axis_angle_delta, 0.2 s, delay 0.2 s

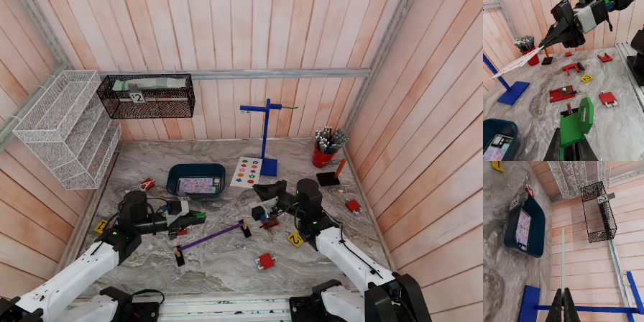R 313 -112 238, 62 76 -19, 34 -4 94, 2. L 227 73 218, 24 -94 -24, -96 -21 -16, 14. Camera -114 -51 893, 64 -2 -77, -3 -100 0

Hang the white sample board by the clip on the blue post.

right position: 0.0 0.0 0.0; rotation: -0.28 0.96 0.01 0.1; gripper: 0.0
left position: 0.0 -2.6 2.0; rotation: -0.10 -0.88 -0.46 22.8; gripper: 0.0
